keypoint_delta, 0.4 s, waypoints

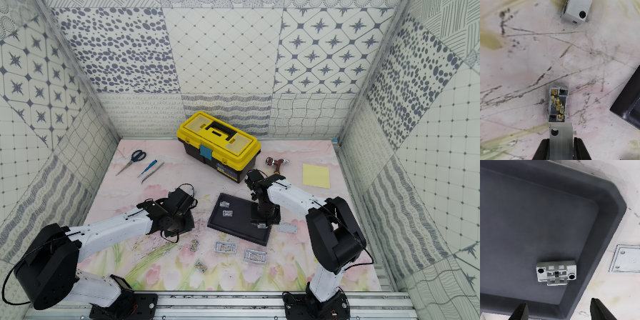R 89 827 372, 0 100 -1, 100 0 -4, 48. L -200 826 358, 12 95 30, 94 -20 26, 19. Camera 886, 0 77 63, 100 0 0

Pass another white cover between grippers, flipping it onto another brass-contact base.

R500500500495500500504500500 L495504510491503496514498504
